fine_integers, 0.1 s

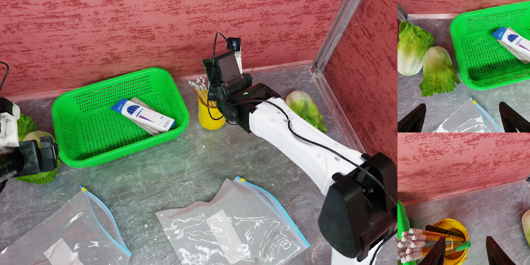R 548 -169 204, 80 -22 -55, -25 -97 2, 49. L 396 304 224, 63 0 -77, 0 -100 1, 93. Camera 66 -7 750, 52 -9 -85, -16 -99 0
54823,-16906,20359,26358,-3232,14112,4902,39580,30402,22381,29534,56,10558,9254

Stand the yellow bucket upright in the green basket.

54880,-16862,19882,26396,-3193,14075,4768,39592,30394,22371,29539,54,10541,9298
